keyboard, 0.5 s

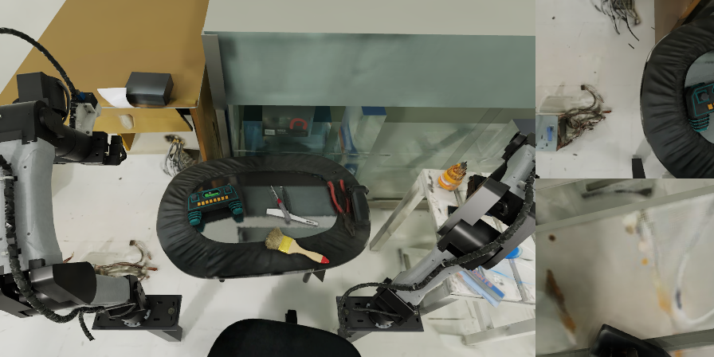R 532 720 385, -2 100 0, -29 0 -96, 10. L -365 560 435, 1 89 46, 100 0 -1, 93. Camera 872, 1 83 56, 100 -1 0

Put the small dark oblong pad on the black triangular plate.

R> r3 w1 z15
